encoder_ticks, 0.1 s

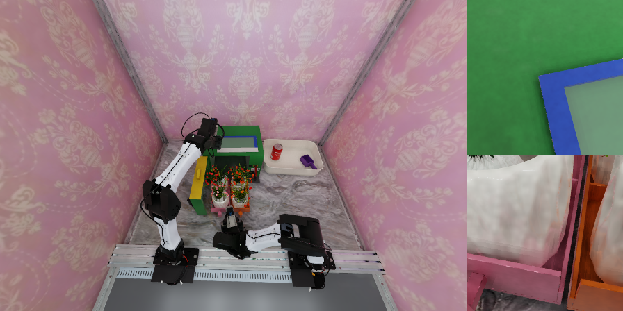R joints 85 112 54 2 57 52, 175 68 47, 85 22 -48, 25 -97 0, 31. L joints -20 108 109 -45 -9 -7, 496 153 267, 71 -11 -70, -16 -99 0, 0. Camera -100 40 889, 63 2 -78, 2 -100 0
3012,3327,2657,2074,2692,2644,31,1820,3273,3283,1537,1950,1967,0

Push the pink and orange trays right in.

3012,3330,2658,2063,2701,2646,30,1824,3306,3306,1552,1931,1952,0
